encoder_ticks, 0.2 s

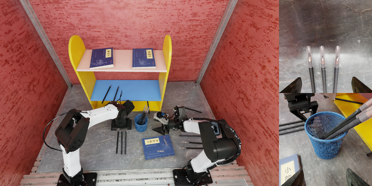R joints 7 91 32 3 -55 -48, 283 -133 78, 23 85 -48, 96 -27 -2, 67. L joints -40 111 76 -53 -3 -41, 278 80 46, 5 1 -100, 1 -100 -1, 79. Camera -125 -22 855, 66 -2 -75, -3 -100 0
2130,3079,2417,2087,1425,1504,67,1590,3308,2915,1440,2019,1582,79

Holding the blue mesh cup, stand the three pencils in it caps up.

2141,3099,2407,2147,1423,1532,93,1631,3385,2971,1427,2047,1620,80
